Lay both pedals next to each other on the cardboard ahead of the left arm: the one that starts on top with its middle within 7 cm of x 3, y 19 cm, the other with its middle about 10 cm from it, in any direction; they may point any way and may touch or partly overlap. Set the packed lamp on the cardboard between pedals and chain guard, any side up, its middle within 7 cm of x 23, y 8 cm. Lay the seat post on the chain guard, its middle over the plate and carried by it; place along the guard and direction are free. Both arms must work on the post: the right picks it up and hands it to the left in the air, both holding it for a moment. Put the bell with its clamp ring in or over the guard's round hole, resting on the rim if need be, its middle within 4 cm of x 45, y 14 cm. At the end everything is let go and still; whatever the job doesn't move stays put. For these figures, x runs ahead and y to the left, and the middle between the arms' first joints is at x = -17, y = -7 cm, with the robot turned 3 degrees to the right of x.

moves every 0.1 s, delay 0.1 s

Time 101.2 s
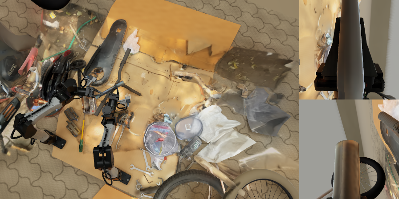C578 R446756328518499598478597505026 L428754313597522493522403495025

hold
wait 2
R499500500500500500522
R499500500500500500522
R499500500500500500519
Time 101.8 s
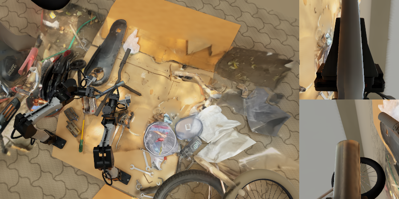C578 R446755328518499598478597505037 L429754314597522494522403496025

R498503499 L498496498
R499503499 L498496498
R498503499 L498496498
R496504485 L499496498
R494505473 L499496498
R492505464 L499496498
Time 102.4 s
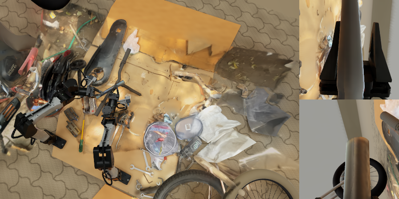C578 R445756327518499598478597505047 L429755314597523495523403496025

R497498471 L499496497
R501491474 L499496497
R504494476 L499496497
R503501474 L499496497
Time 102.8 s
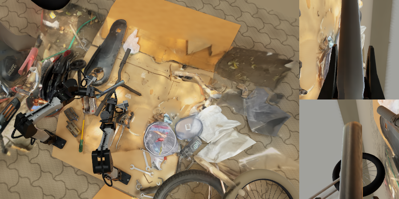C578 R442756320516498599477597506047 L429755314597523495523403496025

R503503477 L499496498
R503502480 L499496498
R504501481 L499496498
R504502482 L499496498
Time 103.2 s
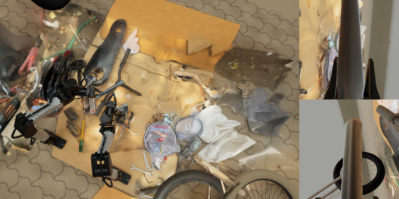C578 R441756316516498599477597506047 L429755314597523495523403496025

R504502482 L499496498
R504503482 L499496498
R504503485 L499497499
R505503488498502499500 L499497499
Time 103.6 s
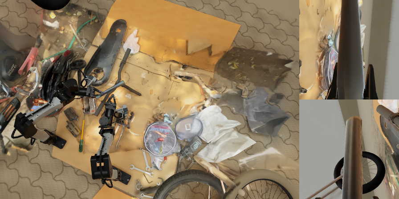C578 R441755313516497599477597506047 L429755314597523494523403496025

R505503490 L499497499
R505505491498502499500 L500497499
R505505491497502499500 L500497500
R505505491497502499500 L499497500
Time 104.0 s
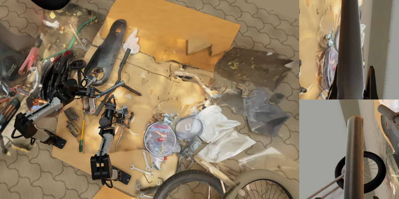C578 R441755312516497599477597507047 L429755314597523494523403496025

R505504493497502499500 L499497500
R504504496 L500498500
R503505498497501499500 L500498499
R502507499497501499500 L500498499
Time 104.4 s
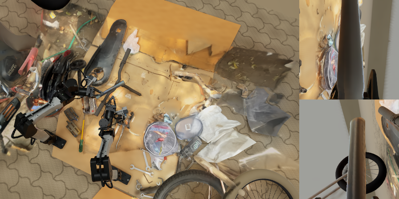C578 R441754310517496598477597507047 L429755314597523494523403496025

R502507500 L499498500
R502504500 L499498500
R501502500
hold
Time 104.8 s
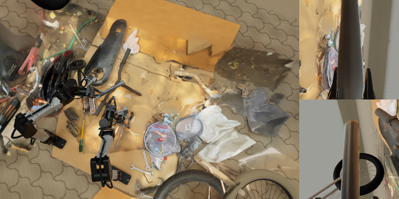C578 R442756310517499598478597505047 L429754314597523494522403496025

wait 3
L501502503501499501490
L503505512504497502490
L505510525508493505490
L507516541513488508490
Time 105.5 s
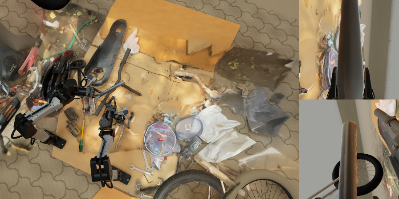C578 R442756310517499598478597505047 L429754314597523494523403493025

L510526558519483512490
L509542572522480518490
L504560582523477524490
L496570587524475530490
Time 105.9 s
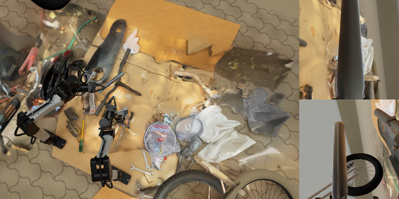C578 R442756310517499598478597505047 L432753327596528511529408475025

L487572589526475534490
L479569588527476538490
L472567585527478541490
L466566579525480543490
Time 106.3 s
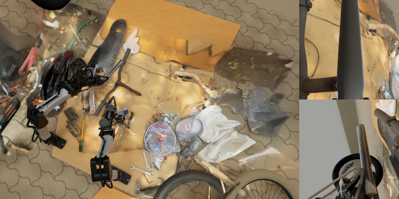C578 R442756310517499598478597505047 L431767350581545538558429461025

L461565570522482544490
L458564561519484544490
L457560552515486542490
L460554543512487538490
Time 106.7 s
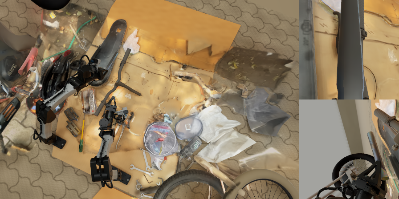C578 R442756310517499598478597505047 L423778369556557560583465456025

L464546534508489532490
L471539525505490524490
L478532518502492516490
L483528514501493511490
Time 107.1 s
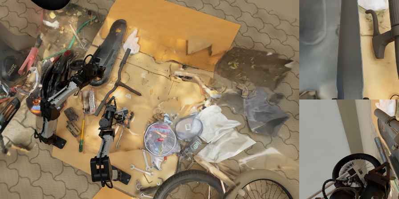C578 R442756310517499598478597505047 L416784376538563568590492457025

L486527512500493508490
L488527511499493506490
L489527511499493505490
L489527510498493505490
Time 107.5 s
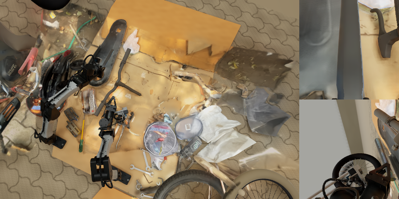C578 R442756310517499598478597505047 L415785377535563569590496457025

L490526509498494504490
L492520506498495503490
L495510503499497501490
hold
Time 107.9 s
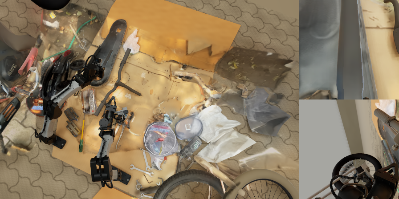C578 R442756310517499598478597505047 L412792379529566570592500461025

L502494500
L503494500
L503494500
L503494500
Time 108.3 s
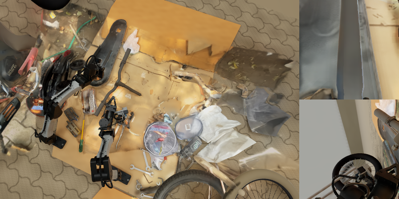C578 R442756310517499598478597505047 L411793379528566570593501462025

L503494500
L503495500
L502495500
L502495500
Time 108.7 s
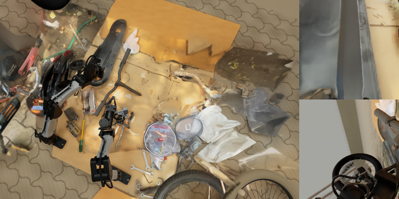C578 R442756310517499598478597505047 L411793379528566570593500463025

L502495500
L505505504
L508515509
L511525513
L512537516
L510548512
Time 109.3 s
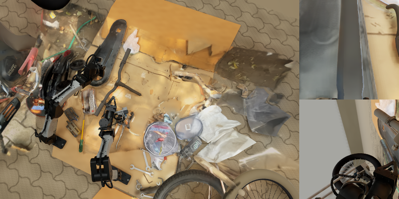C578 R442756310517499598478597505047 L414792382530563572593499463025

L507551509496501502490
L504542505497501502490
L502531503
L502519501
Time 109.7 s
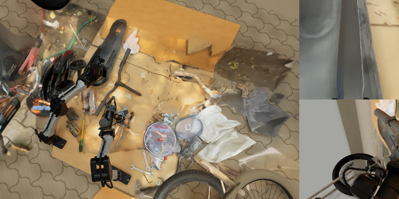C578 R442756310517499598478597505047 L415804385529565571593499463025

L501516501
L500518499
L499519498497501502490
L499520498497501502490
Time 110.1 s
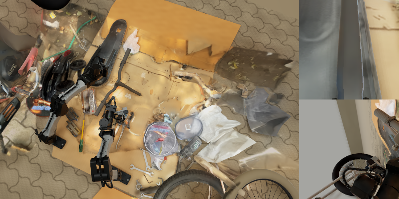C578 R442756310517499598478597505047 L416803386530563572593499463025

L499520498497501502490
L499519498497501502520
L499516498498501502520
L499511498498501501518
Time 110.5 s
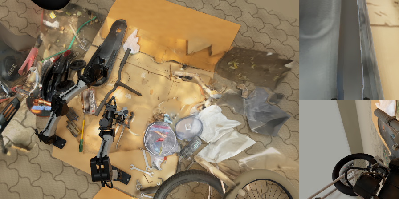C578 R442756310517499598478597505047 L416805386530563572593499463034

L498513496497500502500
L497515495495500503500
L496515495495500503500
L497500495496500503500
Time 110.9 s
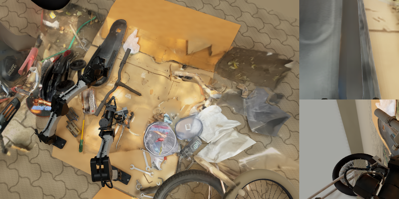C578 R442756310517499598478597505047 L417804387530561573593498463043

L497483495496500503500
L494462494498501501500
L492449492
L481442482502502500500
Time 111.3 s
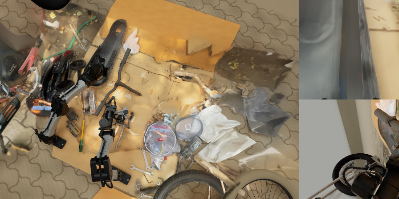C578 R442756310517499598478597505047 L416803386529564571593499463043

L471423477505503498500
L476422483508503496500
L490425498511502493500
L489427496513503493500
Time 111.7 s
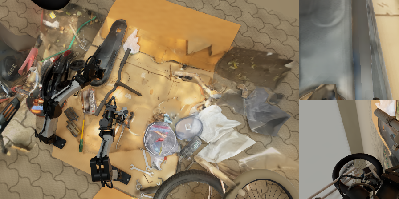C578 R442756310517499598478597505047 L409794380529567569592500462043

L480435482510505495500
L471427473510506496500
L478424484512504494500
L490430495513503493500
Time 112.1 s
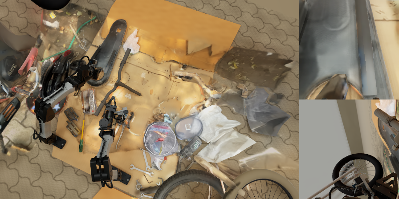C578 R442756310517499598478597505047 L403786375531565569591500459043

L488433490513504494500
L480438478510505496500
L469428470510506496500
L475428480511504494500
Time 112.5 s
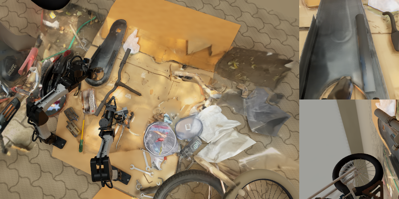C578 R442756310517499598478597505047 L398774372536559572590499456043

L475422478513505494500
L474428474512505495500
L481450476508505497500
L487461483506504498500
